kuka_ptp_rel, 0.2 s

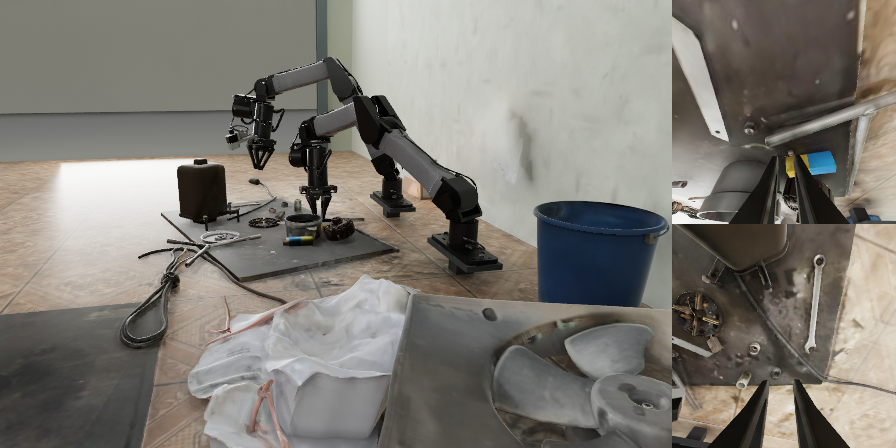R joints -25 119 105 -68 -6 -43, 399 -412 143, 16 5 -99, 32 -95 0, 28. L joints -59 149 133 -80 -4 30, 250 -148 32, 1 15 -99, -100 1 -1, 19. Camera 506 1255 410, -20 -94 -27, -98 21 0

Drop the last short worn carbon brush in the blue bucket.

R: GRIP(28.7)
L: PTP_REL {A1 0.37, A2 -0.17, A3 -1.50, A4 1.06, A5 0.39, A6 0.06}
L: GRIP(18.4)
